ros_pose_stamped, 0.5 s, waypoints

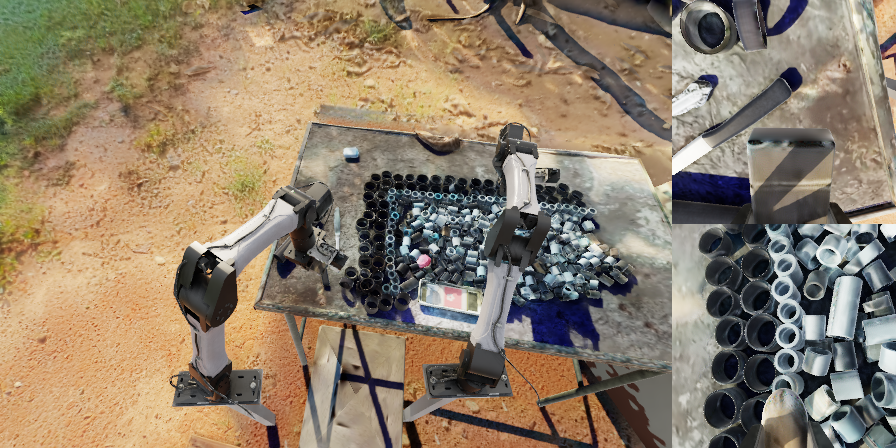R 505 -548 122, 12 -60 -79, -94 20 -29, 24. L 282 79 118, -5 -10 -99, -87 50 -1, 37. Camera -159 25 955, 55 -2 -83, -3 -100 0
right_pose: {position: {x: 0.5054, y: -0.5477, z: 0.1218}, orientation: {x: 0.562, y: -0.762, z: 0.292, w: 0.136}}
right_gripper: {position: 0.0237}
left_pose: {position: {x: 0.2822, y: 0.0791, z: 0.1180}, orientation: {x: 0.501, y: -0.864, z: 0.031, w: 0.048}}
left_gripper: {position: 0.0366}

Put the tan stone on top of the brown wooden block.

right_pose: {position: {x: 0.5064, y: -0.5481, z: 0.1167}, orientation: {x: 0.560, y: -0.764, z: 0.290, w: 0.138}}
right_gripper: {position: 0.0195}
left_pose: {position: {x: 0.2716, y: 0.1141, z: 0.0621}, orientation: {x: 0.400, y: -0.916, z: 0.010, w: 0.039}}
left_gripper: {position: 0.0319}
